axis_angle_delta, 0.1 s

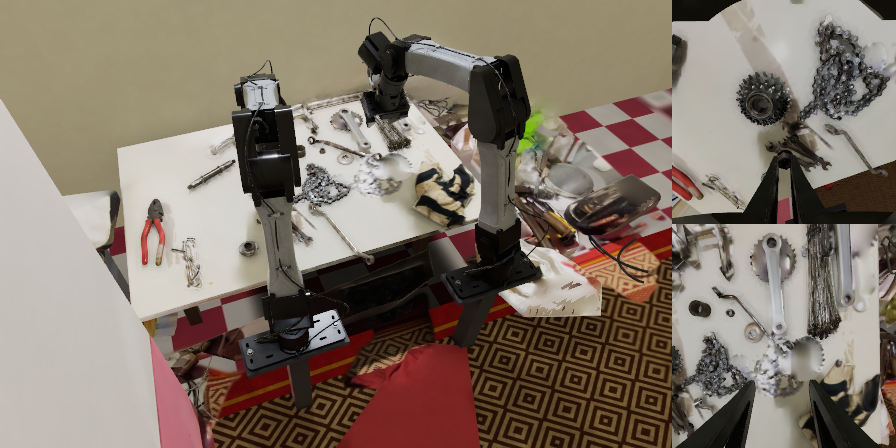R 426 -135 148, 36 -3 -93, -9 -100 0, 56. L 379 157 109, 10 -6 -99, -46 -89 0, 14. Camera -441 303 856, 62 -23 -75, -35 -94 0

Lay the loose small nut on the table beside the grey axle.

right position: 0.0 0.0 0.0; gripper: 5.6
left position: 3.3 2.3 -0.1; rotation: 0.05 -0.07 1.00 6.1; gripper: 0.0
